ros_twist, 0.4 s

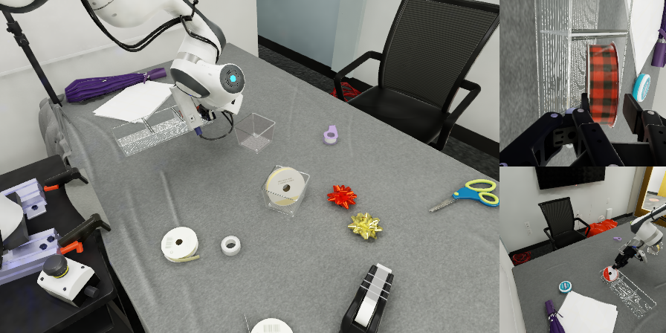R 623 142 77, 3 79 -62, 2 62 79, 39. Camera 261 -722 632, 40 62 -68, 81 -58 -5

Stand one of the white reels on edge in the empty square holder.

twist: {linear: {x: -0.004, y: -0.036, z: 0.051}, angular: {x: -0.06, y: 0.01, z: 0.01}}
gripper: {position: 0.039}
